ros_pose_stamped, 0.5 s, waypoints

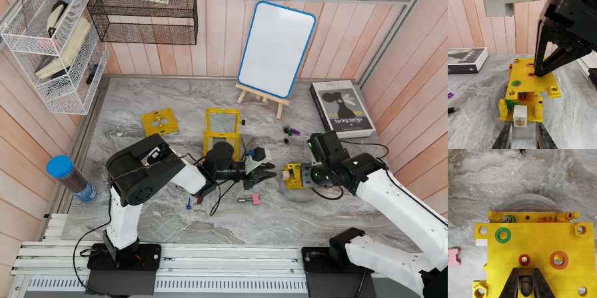R 218 -229 126, 43 3 -90, 6 -100 0, 12. L 235 -120 120, 11 -98 -16, -99 -11 -1, 23. Camera -151 41 839, 54 -2 -84, 1 -100 2
right_pose: {position: {x: 0.2176, y: -0.2289, z: 0.1261}, orientation: {x: -0.975, y: -0.029, z: -0.222, w: 0.007}}
right_gripper: {position: 0.0118}
left_pose: {position: {x: 0.2349, y: -0.1198, z: 0.1197}, orientation: {x: 0.565, y: -0.511, z: 0.485, w: 0.430}}
left_gripper: {position: 0.0230}

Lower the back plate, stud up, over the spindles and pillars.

right_pose: {position: {x: 0.2285, y: -0.2277, z: 0.1347}, orientation: {x: -0.965, y: -0.019, z: -0.261, w: 0.013}}
right_gripper: {position: 0.0000}
left_pose: {position: {x: 0.2349, y: -0.1198, z: 0.1197}, orientation: {x: 0.564, y: -0.511, z: 0.485, w: 0.430}}
left_gripper: {position: 0.0238}
